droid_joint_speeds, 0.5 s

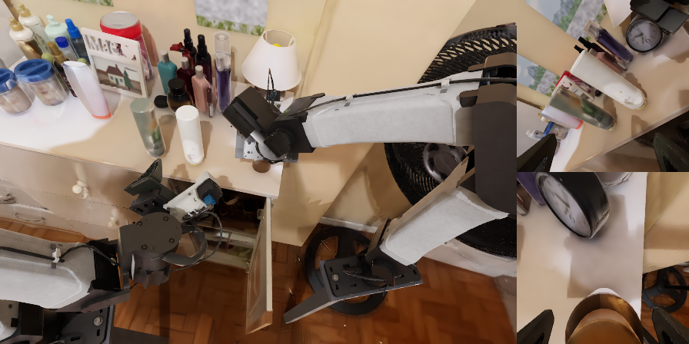R joints 45 91 53 -28 32 50, 308 -129 85, 63 -13 -77, -20 -98 -1, 91. L joints -77 88 15 55 -65 36, 212 74 123, 97 -19 -13, -22 -58 -78, 91. Camera -82 5 557, 55 -18 -82, -18 -98 9

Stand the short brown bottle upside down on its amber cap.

[0.00, 0.00, -0.01, 0.02, 0.01, -0.01, 0.70, 0.00, 0.00, 0.00, 0.00, 0.00, 0.00, 0.00]
